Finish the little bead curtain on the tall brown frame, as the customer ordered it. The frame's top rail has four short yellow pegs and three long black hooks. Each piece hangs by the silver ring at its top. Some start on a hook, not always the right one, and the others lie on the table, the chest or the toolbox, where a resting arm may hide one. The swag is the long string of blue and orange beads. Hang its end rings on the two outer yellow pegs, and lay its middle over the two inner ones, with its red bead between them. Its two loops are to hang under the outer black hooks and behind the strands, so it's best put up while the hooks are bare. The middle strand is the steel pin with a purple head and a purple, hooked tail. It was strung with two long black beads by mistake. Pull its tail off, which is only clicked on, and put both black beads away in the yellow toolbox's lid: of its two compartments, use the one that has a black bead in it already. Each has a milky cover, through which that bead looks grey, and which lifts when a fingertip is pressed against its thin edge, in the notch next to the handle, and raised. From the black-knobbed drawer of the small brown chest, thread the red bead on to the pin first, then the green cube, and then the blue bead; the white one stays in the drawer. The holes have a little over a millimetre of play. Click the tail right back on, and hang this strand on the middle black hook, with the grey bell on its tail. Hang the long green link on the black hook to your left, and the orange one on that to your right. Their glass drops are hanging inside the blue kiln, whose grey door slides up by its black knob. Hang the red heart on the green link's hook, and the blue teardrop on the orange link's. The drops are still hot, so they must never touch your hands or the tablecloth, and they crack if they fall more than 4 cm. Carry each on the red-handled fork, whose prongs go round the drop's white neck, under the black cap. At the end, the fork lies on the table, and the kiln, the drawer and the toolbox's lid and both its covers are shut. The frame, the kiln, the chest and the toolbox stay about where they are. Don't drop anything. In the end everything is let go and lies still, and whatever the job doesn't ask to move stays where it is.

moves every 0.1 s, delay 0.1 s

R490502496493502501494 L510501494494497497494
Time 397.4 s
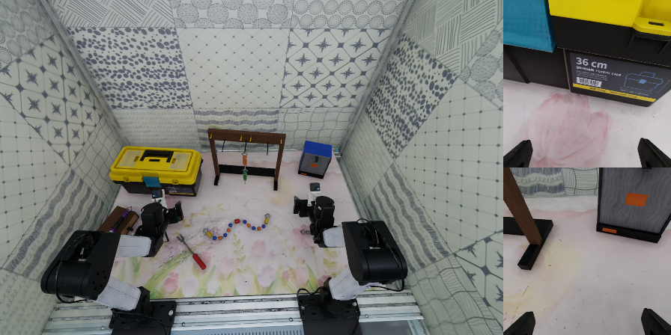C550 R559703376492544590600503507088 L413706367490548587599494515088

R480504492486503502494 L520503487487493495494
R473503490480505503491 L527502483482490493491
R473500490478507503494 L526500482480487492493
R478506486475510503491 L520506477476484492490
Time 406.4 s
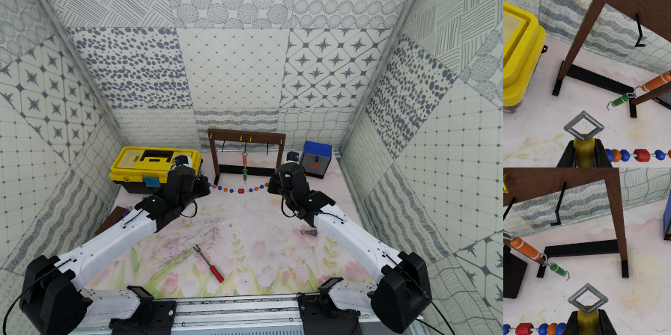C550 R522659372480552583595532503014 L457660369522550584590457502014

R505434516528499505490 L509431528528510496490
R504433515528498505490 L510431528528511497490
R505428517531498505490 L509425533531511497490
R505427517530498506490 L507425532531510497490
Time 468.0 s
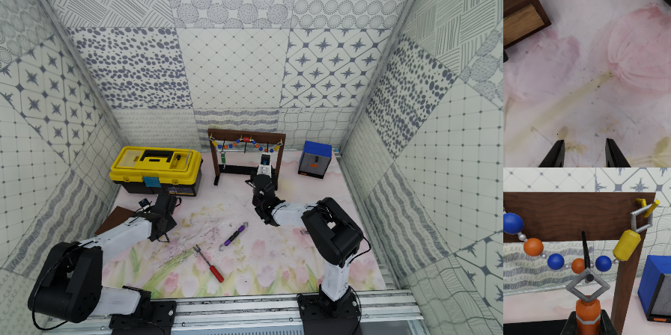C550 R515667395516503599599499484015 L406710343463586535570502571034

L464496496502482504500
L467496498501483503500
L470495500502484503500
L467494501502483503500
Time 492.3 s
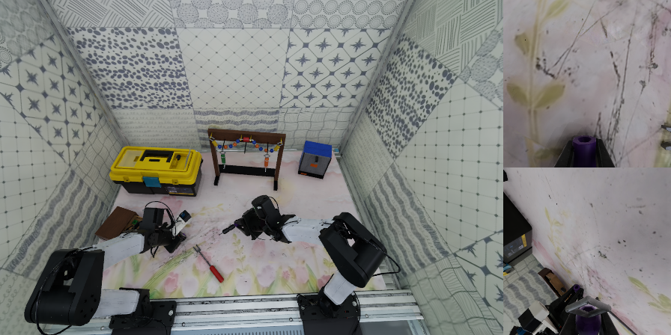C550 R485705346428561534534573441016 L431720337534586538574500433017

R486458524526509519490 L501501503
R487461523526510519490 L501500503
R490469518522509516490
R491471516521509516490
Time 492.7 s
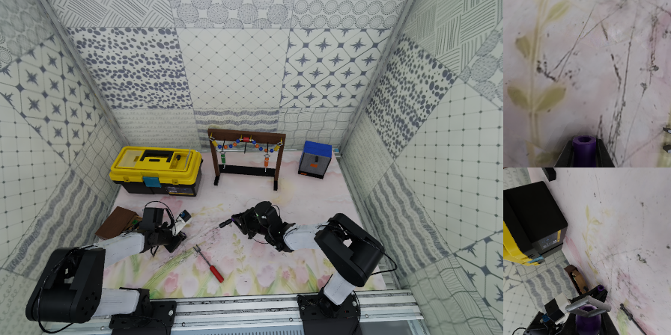C550 R482700349424546546521585451016 L431721338535586538574500433017

R491465518524510518490
R492465516522509517490
R495468513517507514490
R497467512513506511490
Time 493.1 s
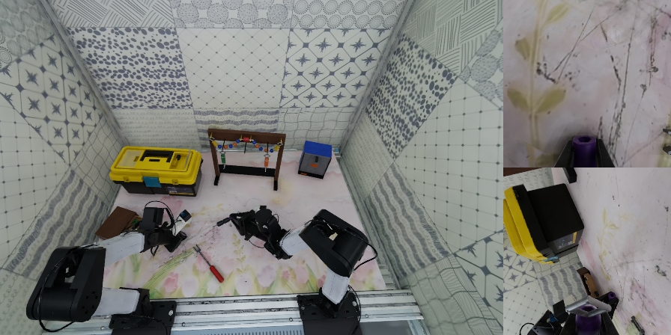C550 R480700350423533554511591461016 L431721338535585538574500432017

R498470510511505509490
R498477508509504507490
R498480506507503506490
R498484505506502505490
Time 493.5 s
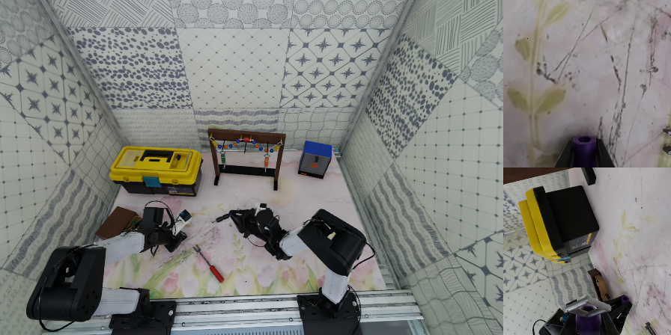C550 R480695352423525558505594466016 L431721338535586538574500432017

R499488503504502503490
R499492502503501502490
R499496501
hold
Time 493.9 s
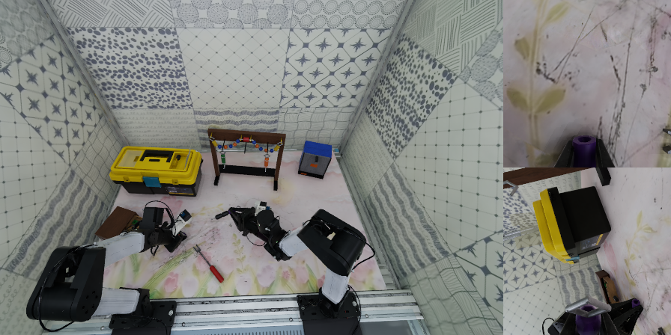C550 R480692353423520561501595470016 L431721338535586538574499432017

hold
hold
hold
L500500500501499500514
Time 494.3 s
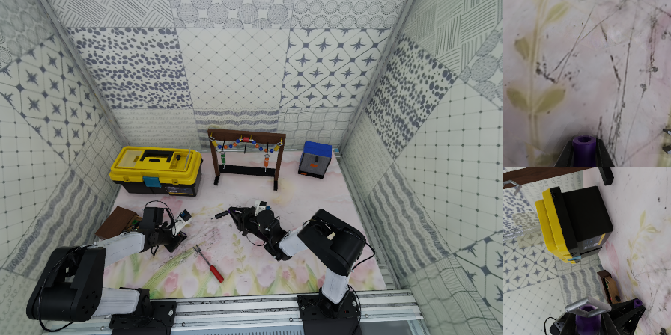C550 R479692353423519561501596471016 L431721338535586538574499432017

L500500500501499500512
L500500500501500500509
hold
hold
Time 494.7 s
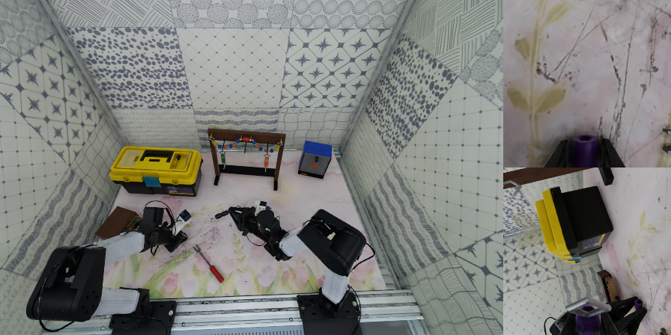C550 R479692353423519561501596471016 L431721338535586538574500432028

hold
L494486494500500500507
L489472488500500500507
L499458488499503501500
L513452491496507502500
L529449495493511504500
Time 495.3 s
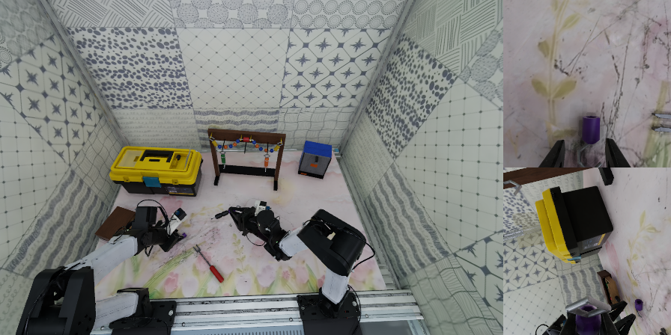C550 R479692353423519561501596471016 L429711337534585541575502433034

L537450494490511506500
L540452493489510507500
L539456494488508508500
L539466495487507509500
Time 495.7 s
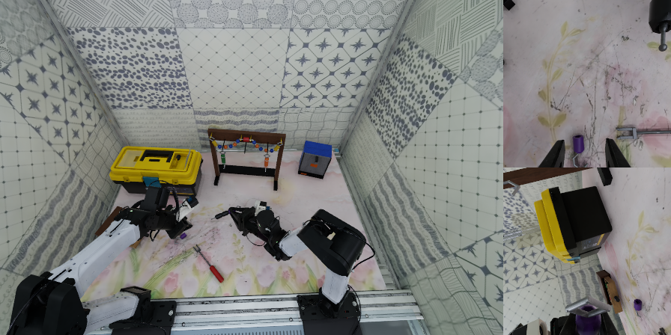C550 R480692353423520561501596470016 L443692341537586535563504423034

L539472496488506510500
L535483496489505509500
L529491497491504508500
L522496497492502507500
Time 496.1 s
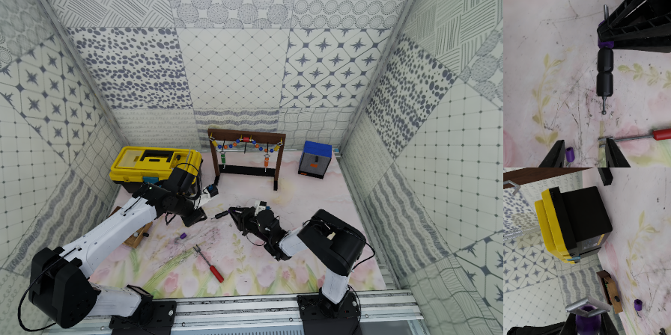C550 R479692353423520561501596471016 L458681343534591525555502416034

L518498498494502506500
L514497498496501504500
L510502499497501503500
L508506500497500502500
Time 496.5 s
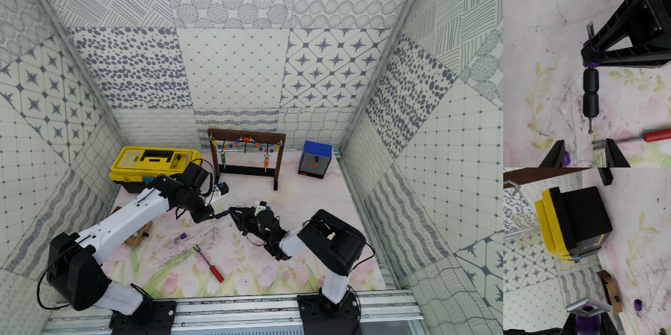C550 R479692353423520561501596471016 L464680343531593520552501415034

L508508501497500502500
L509507501
L509506502
L510505504
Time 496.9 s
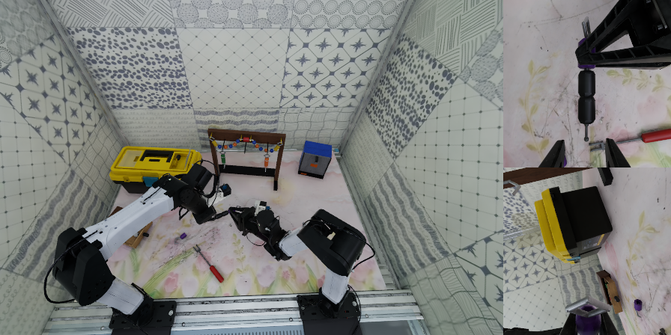C550 R479692353423520561501596471016 L465683343529594517552499415034

L510505505
L509504504
L507503502
L505501502
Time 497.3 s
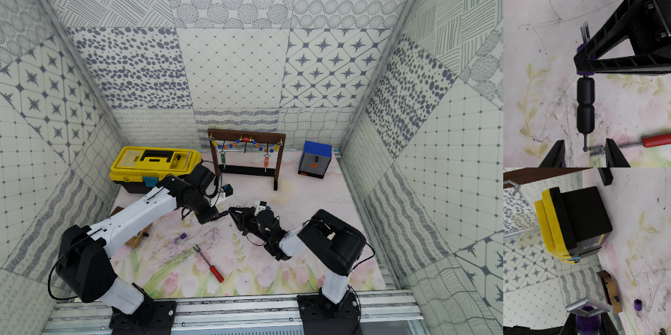C550 R479692353423520561501596471016 L466684344529594517552499415034

L505501501
L504501501
L504501501
L503501501
L503499502
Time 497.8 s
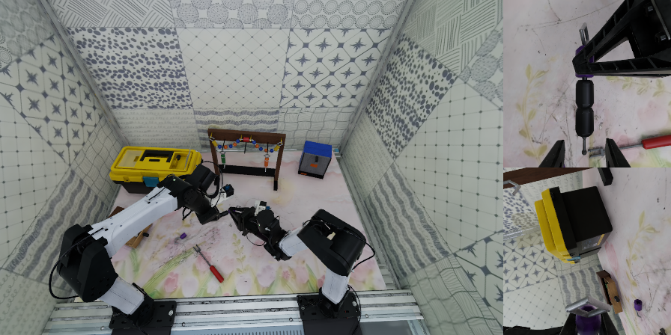C550 R479692353423520561501596471016 L467685344529594517552499415034

L502498502
L501498501
hold
hold
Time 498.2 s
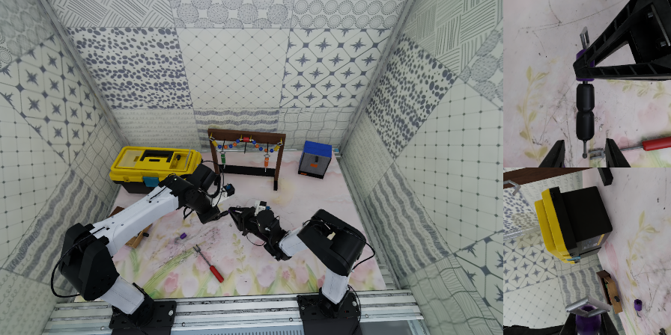C550 R479692353423520561501596471016 L468685344529594517552499415034

hold
L501502500
L502504501
L503507501
L503510502
L503512502
L503514501
L502515499
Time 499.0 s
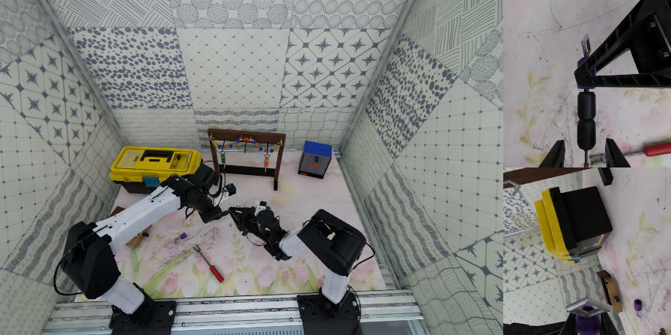C550 R479692353423520561501596471016 L469686346530594518552500415034

L501516498
L500516498
L500515498
L500512498
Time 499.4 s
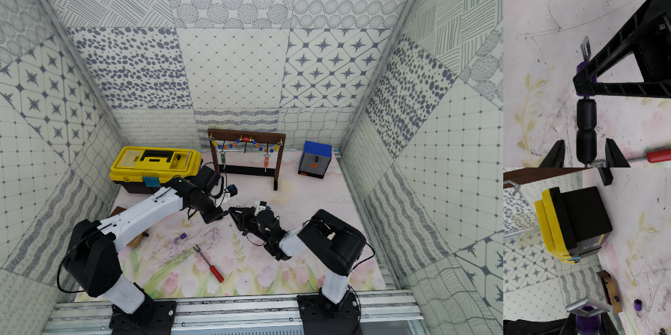C550 R479692353423520561501596471016 L470688346530594518552500415034

L499510497
L498508497
L498508497
L497508496498501502493
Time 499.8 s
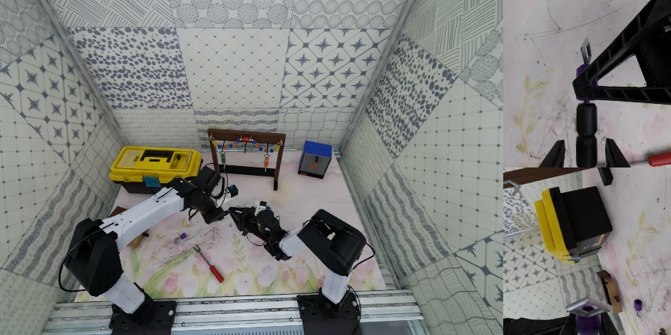C550 R479692353423520561501596471016 L471689347530593519552500415034

L497508496498501502493
L497507496498501502486
L498505497499501501486
L499502499500501501486
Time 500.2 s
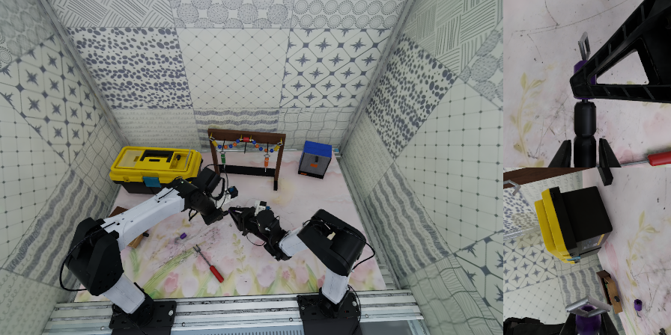C550 R479692353423520561501596471016 L470691346529594517552499415021

L499501499500500500489
L499500499500500500490
L499500499500500500493
hold
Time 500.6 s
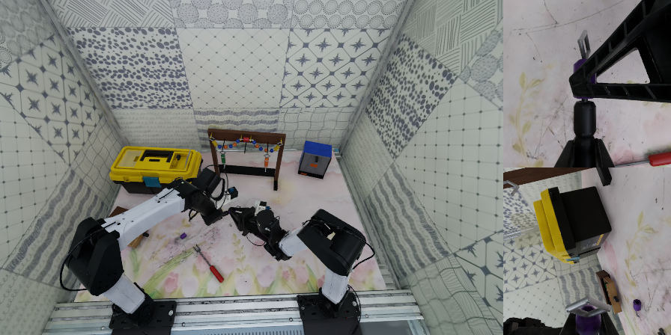C550 R479692353423520561502595470016 L470691346529594517552499415017

hold
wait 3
L494499498
L489498496
L486497494
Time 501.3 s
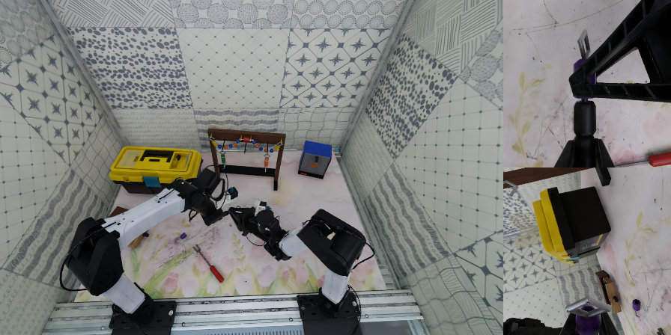C550 R479693353423521561502595470016 L470692346529594518552500415017

R500497500 L485495492
R500497501 L483495492
R500497501 L483495492
R500497501 L483495491
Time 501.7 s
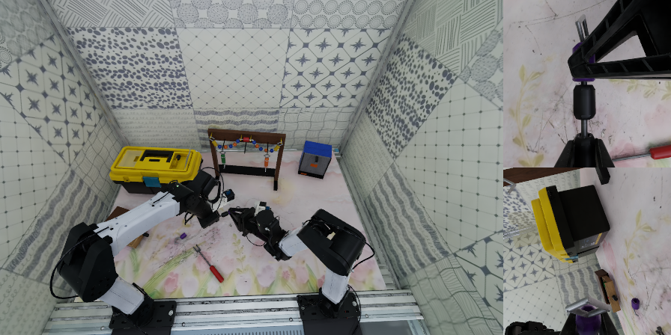C550 R479693353423521560502595470016 L467691343529594518551501414017

R500498501 L483495492
R500498501 L483495491
R500498501 L483495491
L481494493499498500490
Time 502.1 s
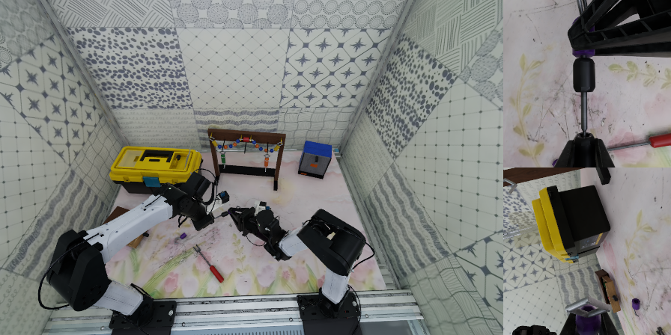C550 R479693353423521560502595470016 L462690341529594518551501414017

L479493494498497499490
L478489503497490496490
R501503499 L479483513497485493490
R501505499 L480478520497480490490
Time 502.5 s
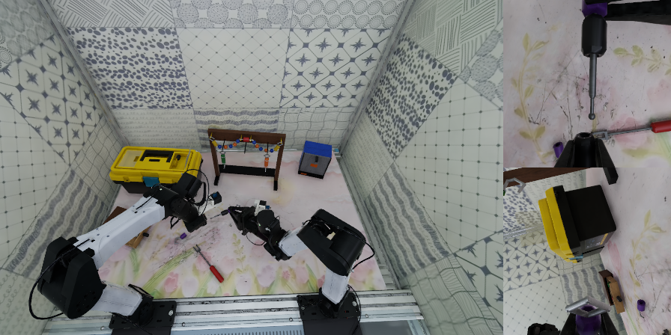C550 R479691354423518561500596472016 L455690340527595517556499417017

R501505499 L482474523497478488490
R501505499 L484470526498477487490
R501505499 L485471526497477486490
R501505499 L485472525497476486490
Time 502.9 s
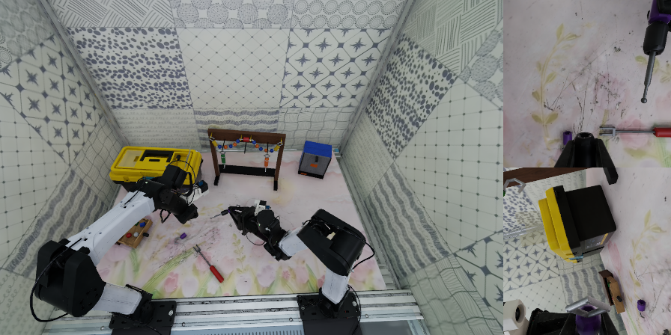C550 R479691354423518561500596472016 L447685346530593521573492432017

R501505499 L485474525496476487490
R501504499 L485476525495476487490
R500503499 L485477526495476487490
R500502499 L484477526495476487490
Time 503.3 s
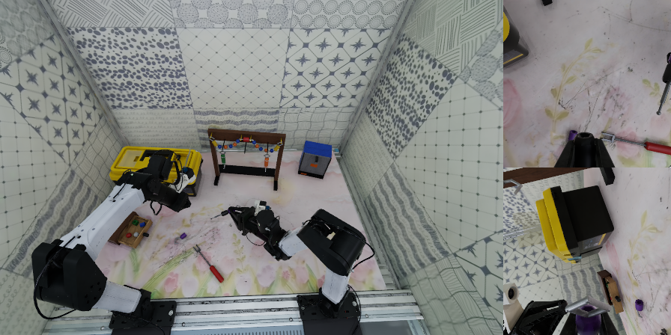C550 R479692353423519561501596471016 L440679353533590527586483451017

L483477526495476487490
L483476526495476487490
L482477526495475487490
L482477526495475487490
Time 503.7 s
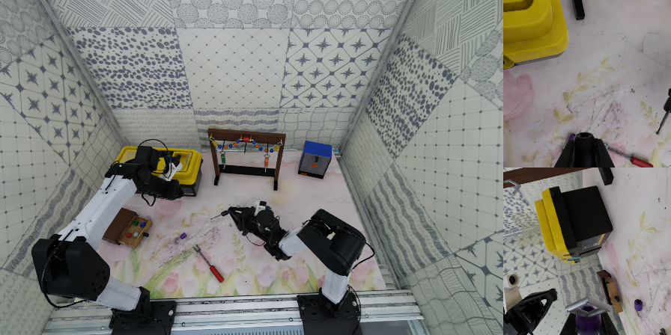C550 R479692353423520561501596471016 L433674360535588531593473474017

L482477526496475487490
L483478528496475487490
L484479528496475486490
L487481530496474486490
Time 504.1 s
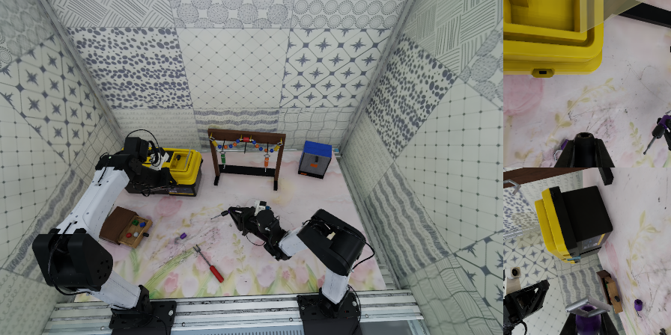C550 R479692353423520561501596471016 L427669368535586537593463498017

L488483530495474487490
L491485531496474487490
L492487532496474487490
L495490532496474487490
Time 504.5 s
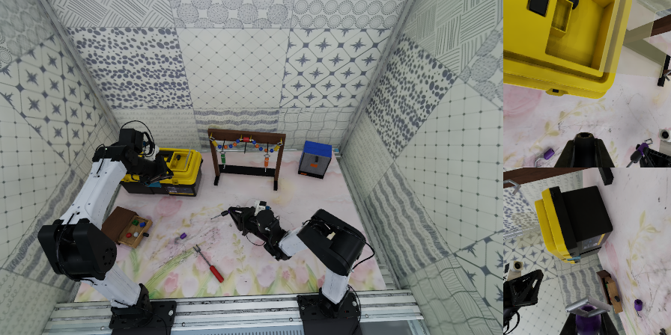C550 R479692353423520561501596471016 L423665376534585541586455522016

L497491535497474488490
L499493538498474489490
L501494539499474489490
L503496541499473490490
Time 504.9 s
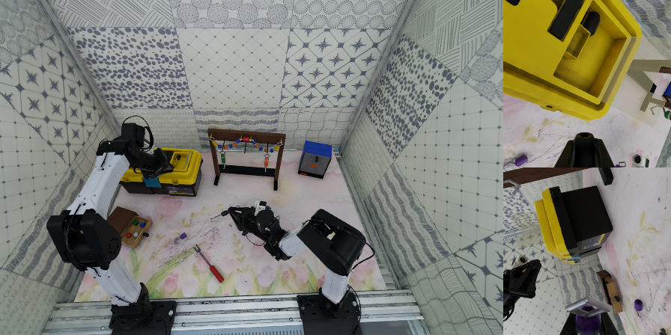C550 R479692353423520561501596471016 L422665384532584544573448544016

L507497542499473490490
L509498544499473490490
L508499543499473490490
L504498533500479492490
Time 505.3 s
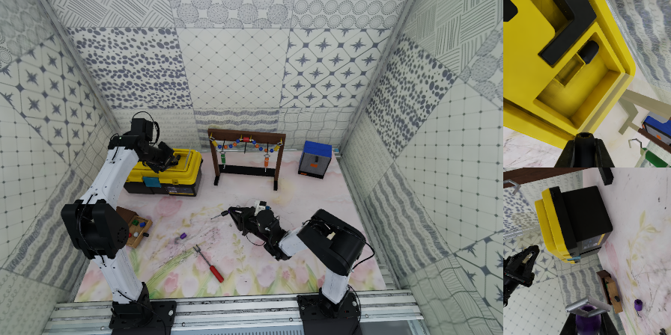C550 R479692353423520561501596471016 L424667394529583547556445562016

L502498529501481493490
L502498526501483494490
L502498527502485495490
L503499523502488496490
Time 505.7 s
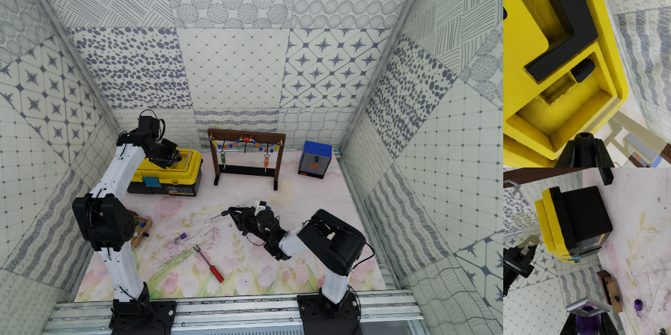C550 R479692353423520561501596471016 L425669400526583550541444572017

L501501517503491497490
L500501514503493498490
L500502513504495499490
L500506511502496499490
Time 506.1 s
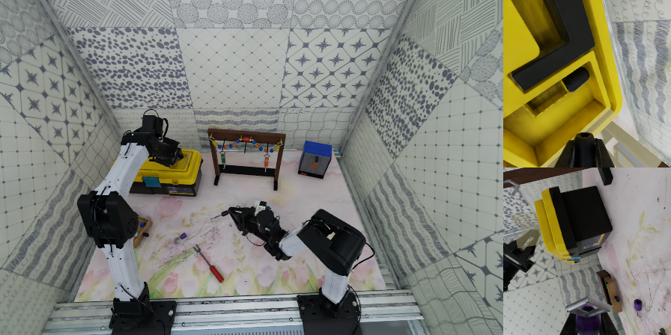C550 R479692353423520561501596471016 L426670404524582551535443575017

L501509510502497499490
L501507509502497499490
L500506509502498499490
L500502508502498500490
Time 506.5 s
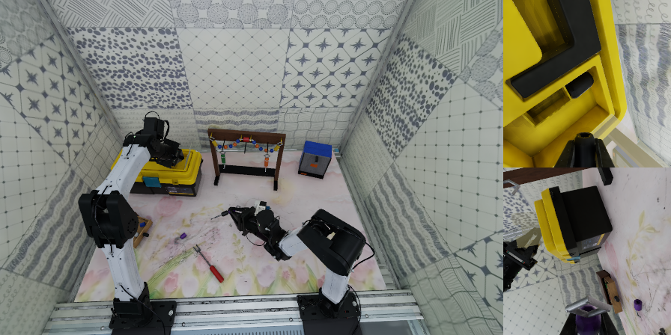C550 R479692353423520561501596471016 L426673404523582551533443576017

L500499509503498500490
L500499508503498500490
L501499508
L501500507
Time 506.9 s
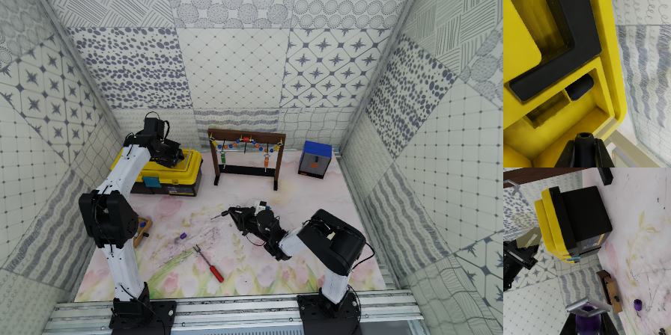C550 R479692353423520561501596471016 L426673405523582552533443575017

L501499506
L500500504
L499501503
L500502502
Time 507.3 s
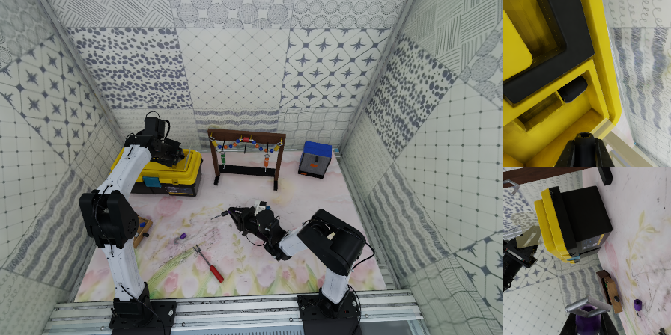C550 R479692353423520561501596471016 L426673406523581554532441575017

L500502501
hold
hold
hold
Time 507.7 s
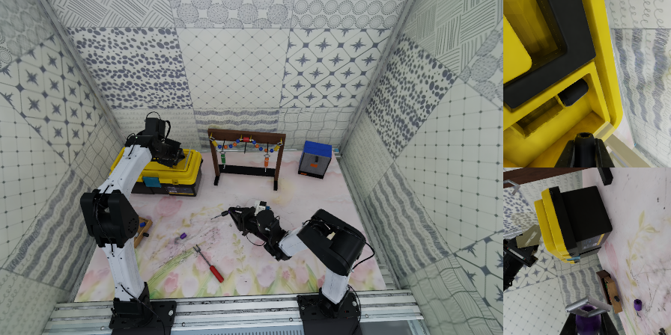C550 R479692353423520561501596471016 L426674406522581554531442575017

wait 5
L500501500
L501504500
L500508500
L500512500
L500512499
L500510500
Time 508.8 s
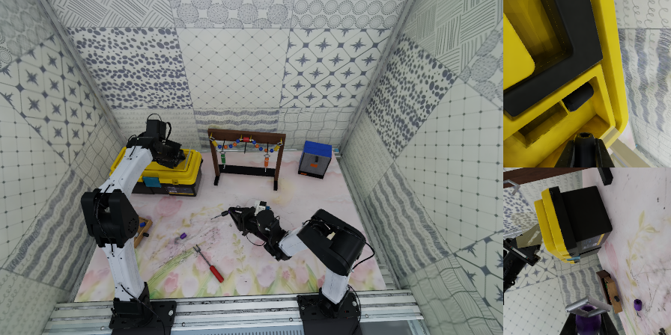C550 R479692353423520561501596471016 L426676406522581554531442575017

L500507500
L500506500
L499505500
L499504500
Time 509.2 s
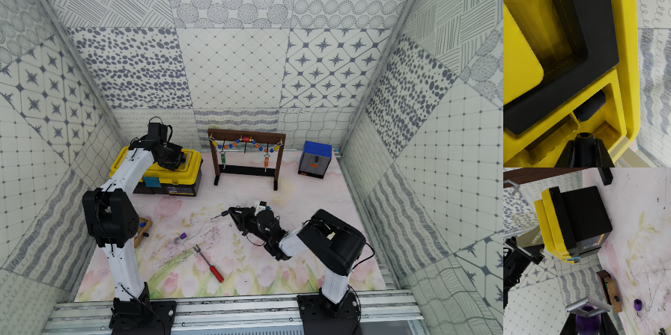C550 R479692353423520561501596471016 L426680406522582553531442575017

L499502499
hold
L499498499500500500514
L499498498500500500510
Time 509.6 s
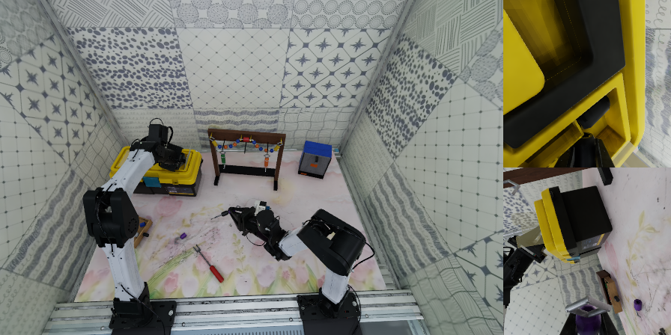C550 R479692353423520561501596471016 L426681407522581554531442575017

L499498498500500500507
L498500496
L498500496
L499500496
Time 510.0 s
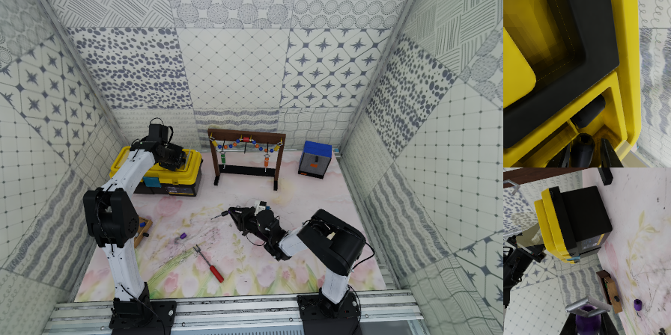C550 R479692353423520561501596471016 L426680407523581555531441574026

L499500496
L499500496
L499500496
L500500497
L500500498
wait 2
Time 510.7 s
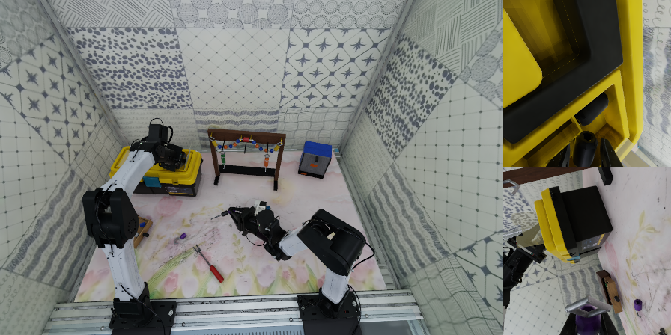C550 R479692353423520561501596471016 L426680407523581554531441575026

hold
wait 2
L500493500
L500486500
L500476500
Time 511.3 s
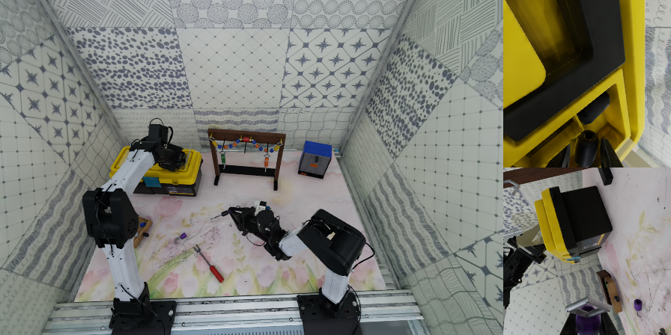C550 R479692353423520561501596471016 L426680406523582553531442575026

L500468502
L496466497505506502500
L492473489505511504500
L490480478505518506500
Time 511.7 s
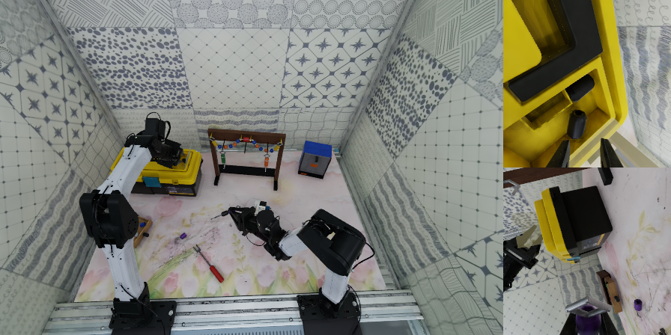C550 R479692353423520561501596471016 L426673404522583552534444575026

L488480473507522507500
L487481470508525507500
L489482471509526507500
L494484473509527507500
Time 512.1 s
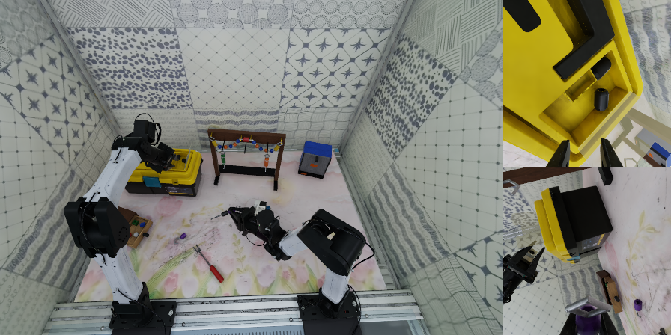C550 R479692353423520561501596471016 L421670394525584548552446567026

L497486474509528507500
L502488476509528507500
L504490476509528507500
L510492477509528507500
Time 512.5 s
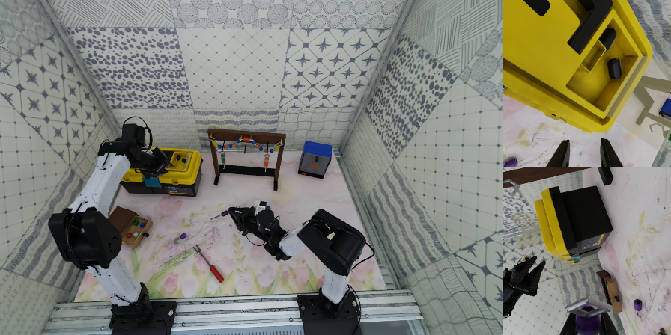C550 R479692353423520561501596471016 L420667384529585544570449550026

L514493478510529507500
L518495480510529507500
L522496481510529507500
L527498483510529507509
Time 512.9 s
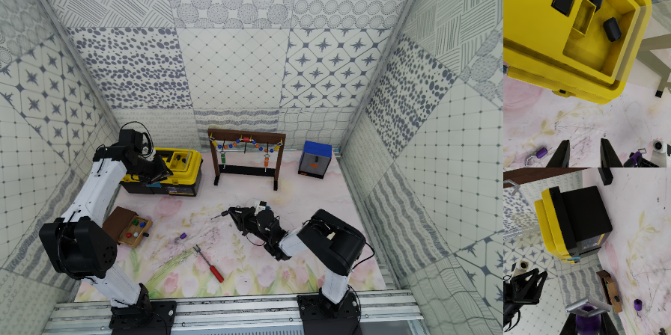C550 R479692353423520561501596471016 L422667375532586540585455528026

L531500483510529507509
L534502485509528507505
L534502487509527507500
L534503488510526507500
